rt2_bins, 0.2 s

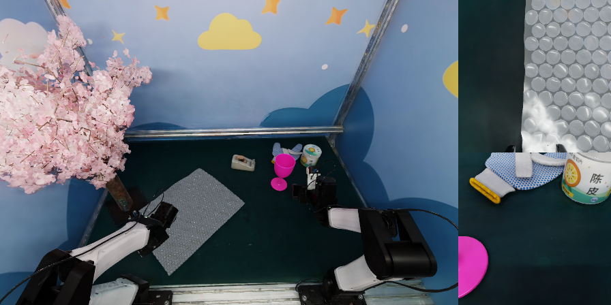R 385 -315 70, 85 -1 -53, 0 -100 1, 97. L 190 316 20, 25 40 -88, 69 -71 -13, 27. Camera -125 17 812, 70 -1 -72, -3 -100 -1

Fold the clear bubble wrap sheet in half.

0 128 128 128 128 128 128 1 128 128 128 128 128 128 211
